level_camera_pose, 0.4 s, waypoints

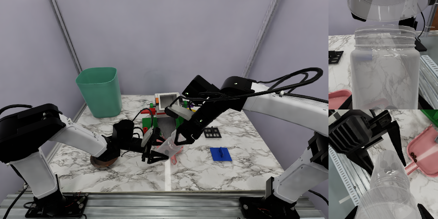R 67 408 332, -49 87 3, 50 26 83, 62. L 14 500 341, 98 18 -8, -8 -1 -100, 63. Camera 636, 1 64 77, 100 -1 0
R517602333451587503550526583062 L504625335598518492492499400063

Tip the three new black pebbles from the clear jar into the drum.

R524601329451587502550526583051 L504619342598510515517476404038
